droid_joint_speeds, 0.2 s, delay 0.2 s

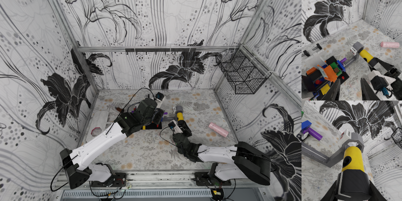R joints 57 78 24 27 64 -22, 283 -144 154, 97 -15 -19, 2 -70 71, 46. L joints -51 78 81 -37 -8 -8, 277 6 325, 65 -54 -54, -64 -77 1, 32. Camera -129 58 895, 64 0 -77, -1 -100 -1

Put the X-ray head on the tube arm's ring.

[-0.03, 0.05, 0.02, 0.05, -0.02, -0.02, 0.99, 0.00, 0.00, 0.00, 0.00, 0.00, 0.00, 0.65]
